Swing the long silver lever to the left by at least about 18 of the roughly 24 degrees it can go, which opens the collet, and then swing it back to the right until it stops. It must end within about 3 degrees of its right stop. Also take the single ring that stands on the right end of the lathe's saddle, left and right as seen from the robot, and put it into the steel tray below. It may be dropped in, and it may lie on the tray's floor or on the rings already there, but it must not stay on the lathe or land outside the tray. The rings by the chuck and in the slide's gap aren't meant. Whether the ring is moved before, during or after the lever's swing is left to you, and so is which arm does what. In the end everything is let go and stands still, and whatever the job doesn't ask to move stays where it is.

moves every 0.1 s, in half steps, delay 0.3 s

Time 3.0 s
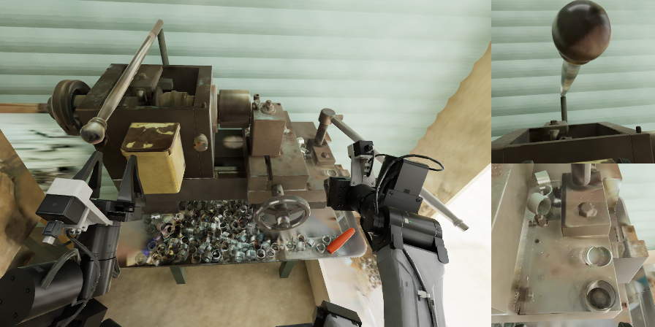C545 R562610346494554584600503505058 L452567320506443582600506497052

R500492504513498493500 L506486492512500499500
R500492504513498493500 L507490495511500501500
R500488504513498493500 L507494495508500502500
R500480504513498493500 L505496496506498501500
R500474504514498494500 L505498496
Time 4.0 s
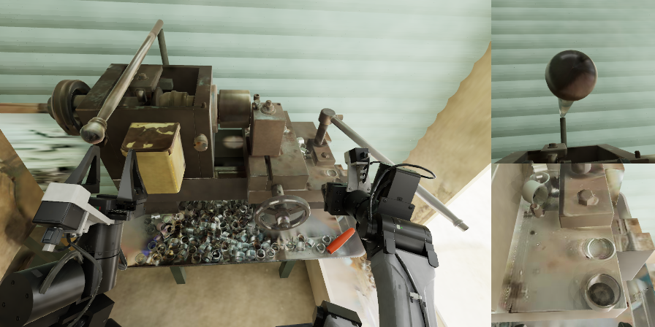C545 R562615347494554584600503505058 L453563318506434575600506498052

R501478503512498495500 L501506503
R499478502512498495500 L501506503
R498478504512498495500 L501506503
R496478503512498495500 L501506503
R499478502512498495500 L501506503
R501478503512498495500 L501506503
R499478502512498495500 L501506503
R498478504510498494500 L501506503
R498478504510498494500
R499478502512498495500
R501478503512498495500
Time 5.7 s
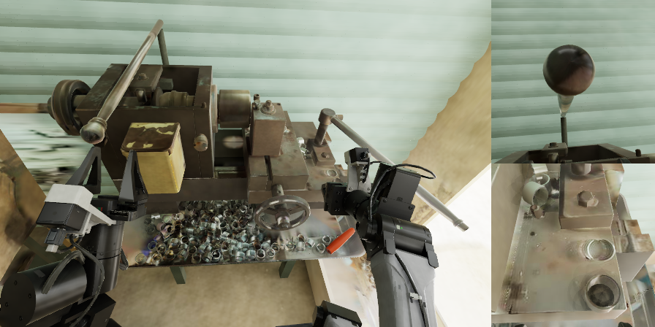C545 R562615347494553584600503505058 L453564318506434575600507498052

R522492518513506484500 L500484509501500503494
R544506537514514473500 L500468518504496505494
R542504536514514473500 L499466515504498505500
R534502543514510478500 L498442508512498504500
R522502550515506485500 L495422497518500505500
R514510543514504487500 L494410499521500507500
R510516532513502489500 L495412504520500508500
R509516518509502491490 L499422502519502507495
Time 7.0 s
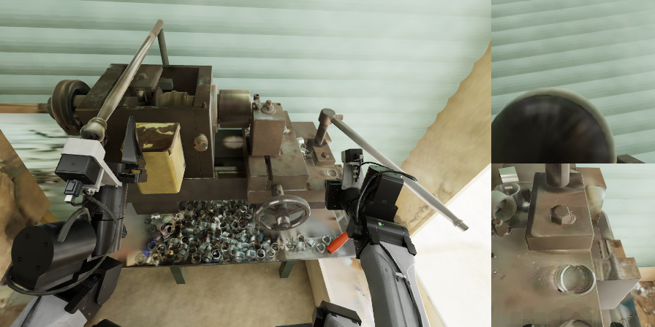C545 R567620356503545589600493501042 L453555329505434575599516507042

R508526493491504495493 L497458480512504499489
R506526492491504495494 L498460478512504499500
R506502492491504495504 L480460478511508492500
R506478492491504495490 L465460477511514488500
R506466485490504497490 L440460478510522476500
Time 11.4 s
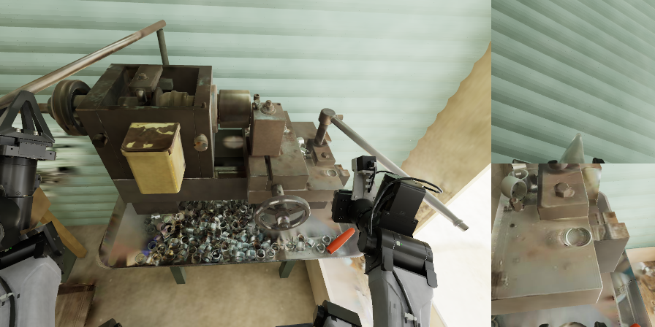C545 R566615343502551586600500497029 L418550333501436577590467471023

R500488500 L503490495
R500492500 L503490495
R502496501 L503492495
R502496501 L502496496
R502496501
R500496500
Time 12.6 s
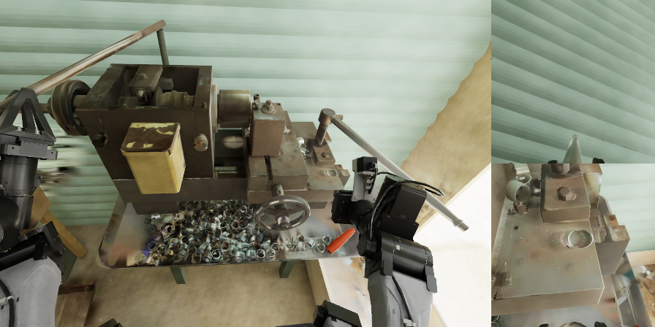C545 R566616342502549587600500497029 L421548332503435576591471471023

R502566517510508494500 L553512489508462529500
R506562514508508493500 L548514494507464526500
R506568514507510495500 L552514495505462530500
R508568515510510494500 L556516497503460533500
R506562514510510494500 L552518500502464530500
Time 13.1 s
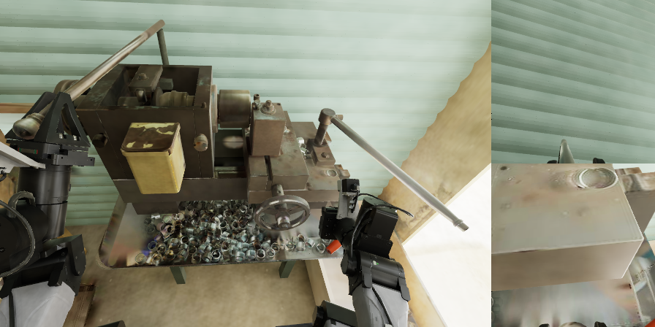C545 R563634342500552586600502499029 L436547328506430572597488480023

R507566513510510494500 L546518503500464530500
R508562515513510493500 L543518504500466530500
R509558514511508492500 L536518505500470525500
R507554513511508492500 L529516506501474521500
R506550514511508492500 L521514504501476516500
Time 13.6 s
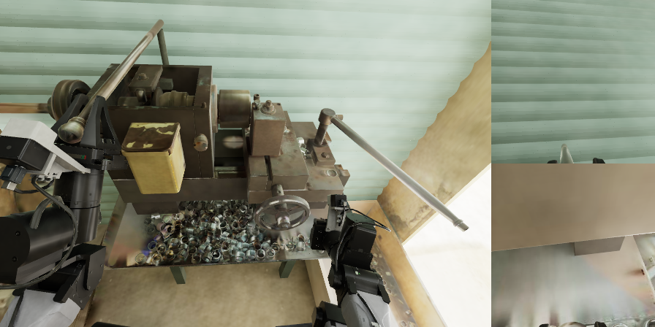C545 R562648342501552585600503497029 L448546327509429570600505492023

R507540513510508494528 L518516509498480512500
R509524509510508494528 L518518514496482512500
R512502511513508493517 L508520515496486507514
R510498507510506494500 L506520514495492504514
R509484491500506496500 L498528508494498499520
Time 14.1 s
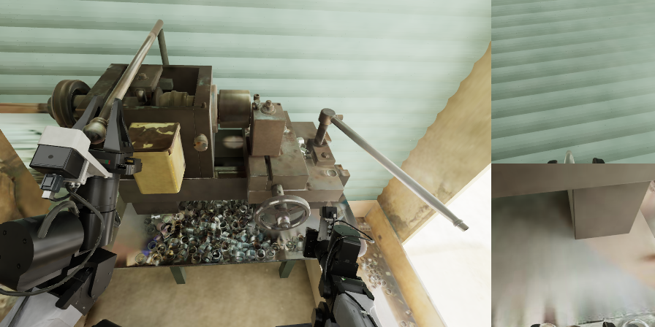C545 R561661343502551586600502496047 L454546325509428569599517504023

R509468478491504495500 L493536501492502494513
R510448467483504498500 L494556490489506490507
R510442467479502498500 L498574487485508490500
R510472460469502499500 L499578488483508489500
R502504458464498499500 L504574500482506491500
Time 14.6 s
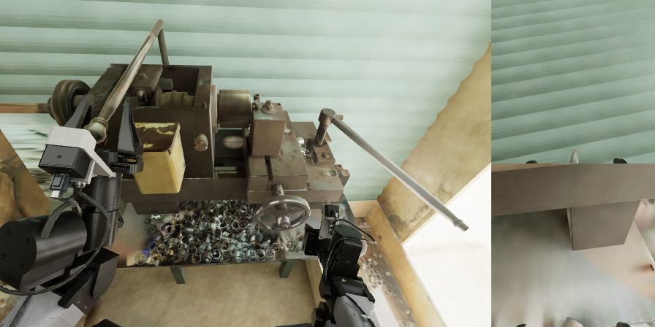C545 R561655344504546588600501495056 L454546325508428569598517507048

R496512460466496500500 L506574510479504493500
R497506467473496500500 L509576518478504495500
R498500474480496499500 L506568514479502496500
R499502479483496498500 L508562515481502497500
R499502481486496497500 L509560518480502499500
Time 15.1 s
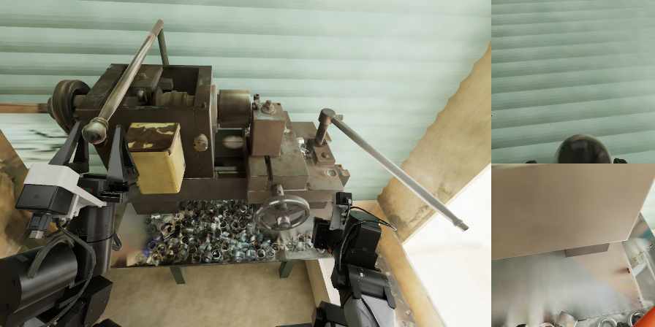C545 R564643340506552585600501492056 L453552318507427568599511502048

R499500484488496498500 L509562518480500499500
R500498487488496498500 L509562518481500501500
R500498487489496499500 L510560519481500501500
R500504491490496497500 L510554521483500502500
R499512493490496497500 L511550522485500503500
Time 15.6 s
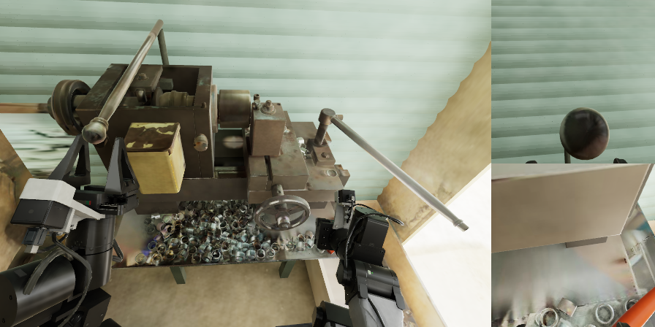C545 R564639337505558581600501493056 L453556315505429570600506499048

R498514495492496498500 L512548524484498505500
R499512497492498498500 L512546524484498505500
R499510497494498499500 L513544523486500506500
R501510498495498497500 L512544524486498506500
R501510498495498497500 L511542522486498506500
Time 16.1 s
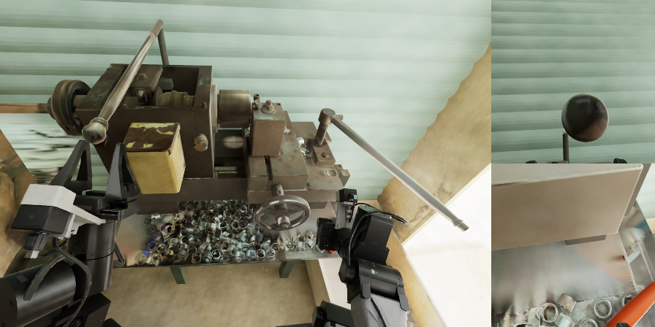C545 R564638336505559580600501493056 L452558315505430571600505498048

R500510500495498497500 L510542523486498506500
R500510500495498497500 L511542522486500506500
R500510500495498497500 L511542522486500506500
R501510498495498497500 L511542522486500506500
R501510498495498497500 L511542522487498504500
R500508500495498497500 L511542522487498504500
R500508500495498497500 L511540522487498504500
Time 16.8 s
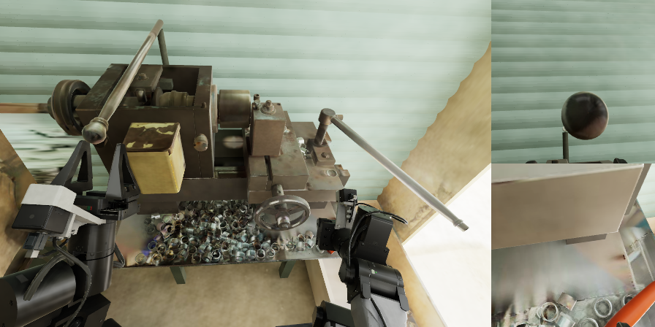C545 R564638336505559580600501493056 L452558315505430571600505498048

R501508498 L511540522488500505500
R501506498 L511540522488500505500
R501506498 L511540522487498507500
R501506498 L511540522488498505500
R501504498 L511540522488498505500
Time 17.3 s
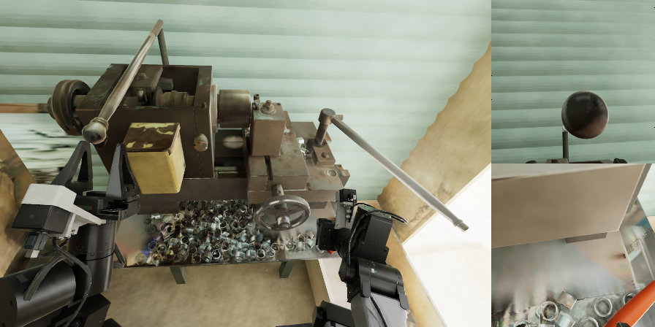C545 R564639336505560580600501494056 L452558315504430572600504498048

R500506500 L511540522488498505500
R500506500 L511540522488498505500
R501504498 L511540522488498505500
R503504499 L511540522488498505500
R501504498 L511540522487498507500
R500504500 L511540522488498505500
R500506500 L510534519488500505500
R501504498 L510528516491500504500
R503504499 L508526515491500504500
R503504499 L508528515491500504500
R501504498 L508528515491498504500
R500504500 L508528515491500504500
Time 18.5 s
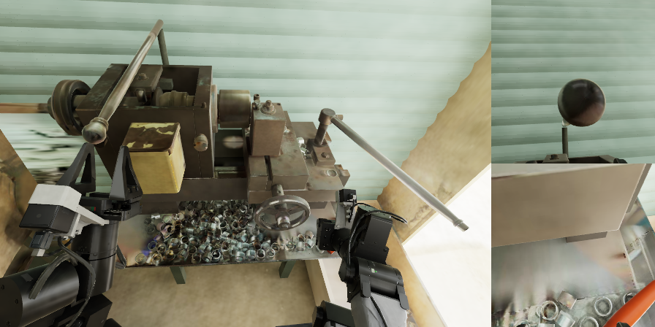C545 R564639336505560580600501494056 L453560316505431573600505498048

R500504500 L508528515491498504500
R500504500 L508528515491500504500
R501504498 L508528515491500504500
R503504499 L508528515491498504500
R503504499 L508528515491500504500
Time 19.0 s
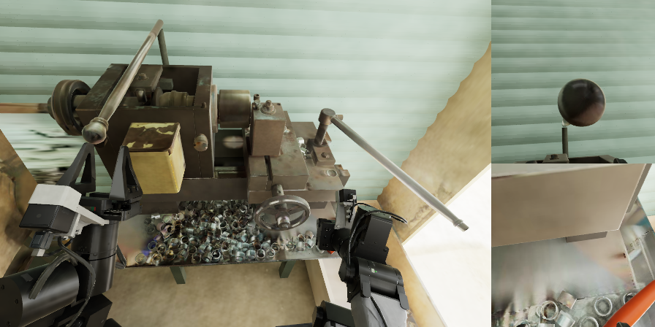C545 R564639336505560580600501494056 L453560316505431573600505498048

R501504498 L508528515491500504500
R500504500 L508528515491498504500
R500504500 L508528515491500504500
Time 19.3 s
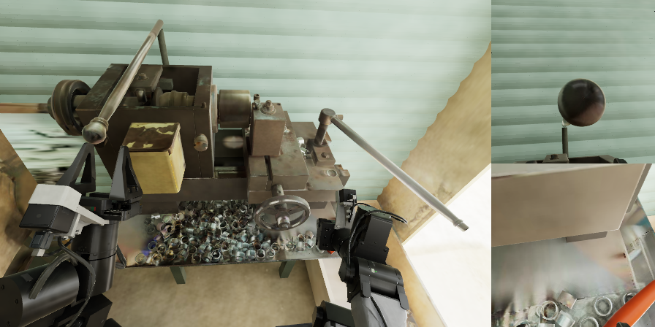C545 R564639336505560580600501494056 L453560316505431573600505498048

done
